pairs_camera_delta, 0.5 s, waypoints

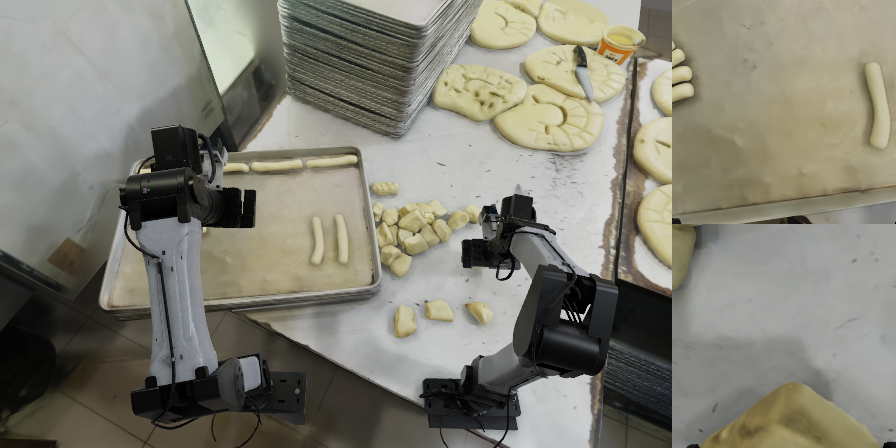R 364 90 925, 1 28 96, 100 4 -3, 83. L -205 -25 690, 4 4 100, 100 1 -4, 95. Camera 894, -1 -52 -86

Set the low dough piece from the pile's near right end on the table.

R: position x=+4 y=+10 z=-12 rotation rx=+0.9 ry=-2.0 rz=-1.5 grip=-2 | L: position x=+0 y=+0 z=+0
